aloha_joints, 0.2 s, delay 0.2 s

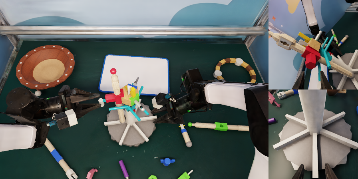R joints 15 116 64 -29 -55 -78, 318 -80 34, -12 82 -56, 99 13 -2, 35. L joints -5 96 28 79 77 42, 292 117 199, 14 -99 5, -59 -12 -80, 30. Camera 4 10 703, 54 -1 -84, -1 -100 1
[-0.085, 1.675, 0.495, 1.384, 1.337, 0.731, 0.31, 0.258, 2.019, 1.123, -0.506, -0.969, -1.353, 0.36]

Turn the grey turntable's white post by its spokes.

[-0.085, 1.675, 0.495, 1.384, 1.337, 0.731, 0.30, 0.262, 2.023, 1.106, -0.470, -0.957, -1.350, 0.37]
